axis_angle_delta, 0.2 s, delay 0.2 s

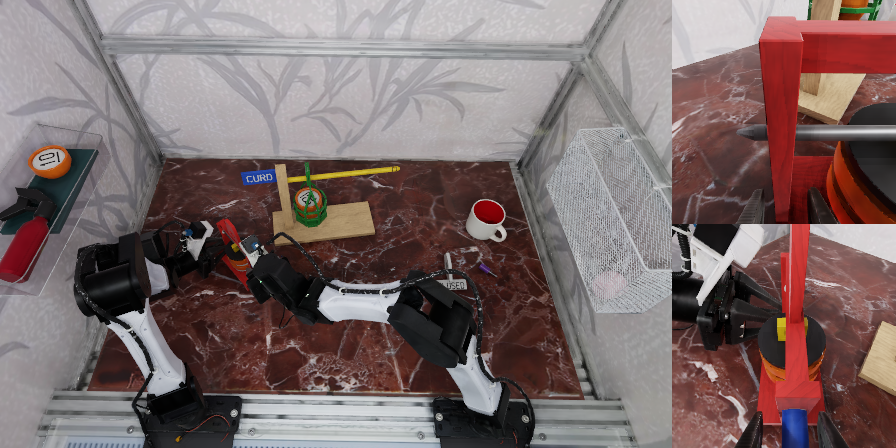R 302 198 110, 63 60 -49, 69 -72 -1, 35. L 399 303 49, 66 -70 -27, -73 -68 0, 27. Camera -146 6 945, 57 0 -82, 2 -100 1

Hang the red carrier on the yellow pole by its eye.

right position: -1.1 -1.2 1.2; rotation: -0.93 0.16 -0.34 1.2; gripper: 3.6
left position: -1.2 1.1 1.3; rotation: -0.63 -0.72 -0.28 0.9; gripper: 2.8
